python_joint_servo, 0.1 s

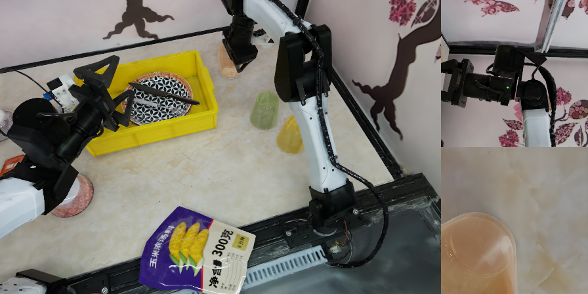R joints 7 141 135 -76 -1 90, 503 -249 80, 13 2 -99, -99 -10 -13, 45. L joints -32 73 36 39 12 -92, 336 62 272, 73 -68 2, 0 3 100, 91. Camera -112 -12 711, 48 -15 -87, -29 -96 0
right.servo_j([0.116, 2.456, 2.362, -1.330, -0.014, 1.577])
right.gripper.move(0.045)
left.servo_j([-0.552, 1.280, 0.622, 0.679, 0.213, -1.605])
left.gripper.move(0.091)

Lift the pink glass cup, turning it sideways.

right.servo_j([0.116, 2.456, 2.362, -1.331, -0.014, 1.577])
right.gripper.move(0.000)
left.gripper.move(0.092)
